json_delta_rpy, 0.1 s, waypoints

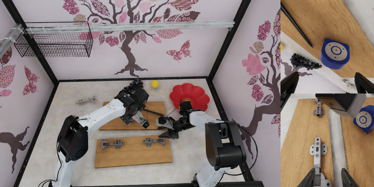R 279 -154 80, 1 79 -61, 100 -2 0, 44. L 386 -9 117, 44 -1 -90, -61 73 -31, 92. Camera -115 -47 891, 63 -1 -77, -2 -100 -1

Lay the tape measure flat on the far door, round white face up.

{"right": {"position": {"x": -20.0, "y": -1.5, "z": 4.0}, "rotation": {"roll": -2.3, "pitch": 0.1, "yaw": 2.4}}, "left": {"position": {"x": -7.9, "y": 4.2, "z": -6.0}, "rotation": {"roll": 12.3, "pitch": -0.7, "yaw": -5.7}}}
